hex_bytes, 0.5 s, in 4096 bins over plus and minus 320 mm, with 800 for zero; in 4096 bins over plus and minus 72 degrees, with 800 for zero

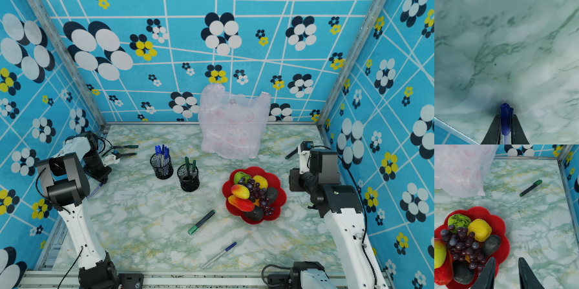R 259 644 398, 0 72 70, 100 0 0, 25. L -505 872 509, -6 99 -10, 88 1 -47, 10. Camera 885, -1 77 63, 100 1 0

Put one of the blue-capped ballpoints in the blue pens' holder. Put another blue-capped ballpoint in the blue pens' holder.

800800800800800800BA47EB81A69482D82E7CCFFF
